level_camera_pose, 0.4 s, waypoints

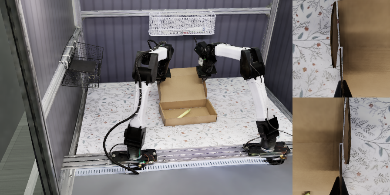R 326 747 1495, -1 91 42, 99 -4 12, 1. L 67 747 1458, -12 90 42, 98 6 17, 2. Camera 889, 0 50 87, 100 0 0
R582687624499591542599496512001 L517687615488590542598506517002

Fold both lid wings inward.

R583678624498568573600498505000 L519678619487567573599503514000
